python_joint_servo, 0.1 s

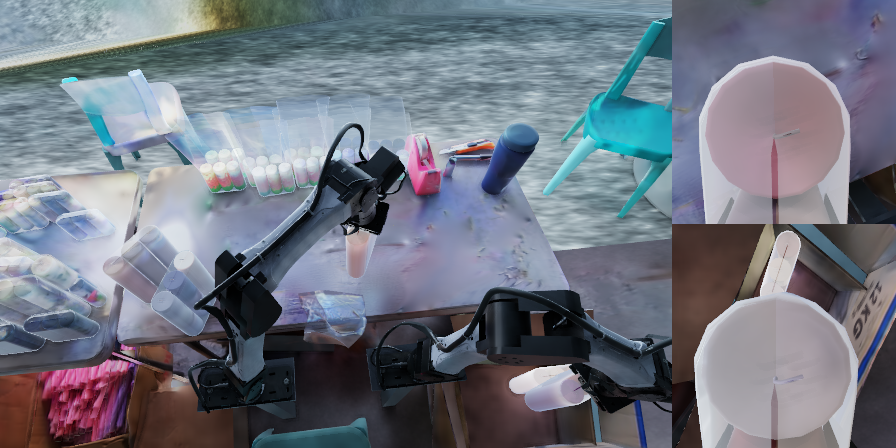R joints -107 102 69 -48 -8 -35, -79 -543 68, 9 -21 -97, -95 -32 -2, 47. L joints -50 109 113 -78 -8 -23, 285 -102 228, 30 -14 -94, -43 -90 0, 47. Camera -148 -11 941, 52 -3 -85, -10 -99 -3
right.servo_j([-1.867, 1.772, 1.201, -0.840, -0.141, -0.610])
right.gripper.move(0.047)
left.servo_j([-0.875, 1.897, 1.980, -1.354, -0.135, -0.401])
left.gripper.move(0.047)

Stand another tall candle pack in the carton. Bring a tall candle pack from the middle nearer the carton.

right.servo_j([-1.912, 1.854, 1.226, -0.751, -0.126, -0.533])
right.gripper.move(0.003)
left.servo_j([-0.929, 1.988, 2.083, -1.367, -0.114, -0.356])
left.gripper.move(0.003)
